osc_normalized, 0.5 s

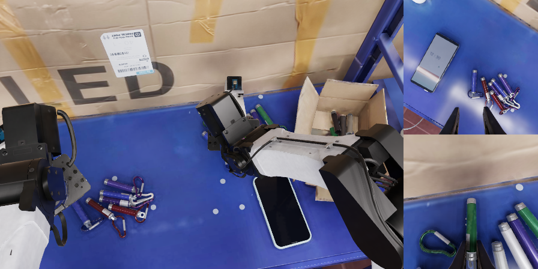R 459 -81 14, 67 -15 -73, -21 -98 0, 13. L 312 259 156, 35 21 -91, 50 -87 -1, 31. Camera 56 65 748, 47 -9 -88, -20 -98 0

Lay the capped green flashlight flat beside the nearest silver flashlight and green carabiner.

[-0.004, -0.002, -0.004, 0.005, -0.005, 0.006, 0.43, 0.000, 0.000, 0.000, 0.000, 0.000, 0.000, 0.33]
